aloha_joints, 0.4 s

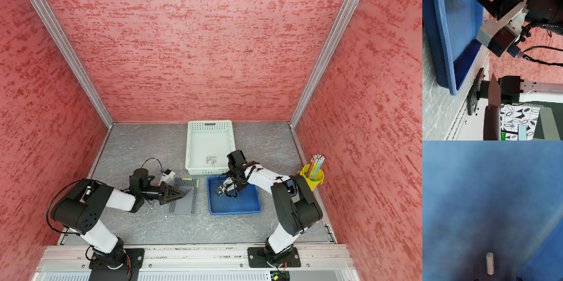R joints 23 95 53 -28 0 -104, 317 -167 29, 30 14 -94, 75 58 33, 24. L joints -18 96 21 48 73 -66, 217 65 103, -5 -99 -13, 2 -14 99, 10. Camera -133 -58 888, 64 -1 -77, -1 -100 0
[-0.312, 1.669, 0.375, 0.837, 1.273, -1.150, 0.10, 0.410, 1.655, 0.921, -0.496, -0.007, -1.808, 0.25]

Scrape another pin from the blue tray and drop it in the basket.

[-0.312, 1.669, 0.375, 0.837, 1.273, -1.150, 0.00, 0.407, 1.695, 0.924, -0.497, -0.007, -1.819, 0.25]
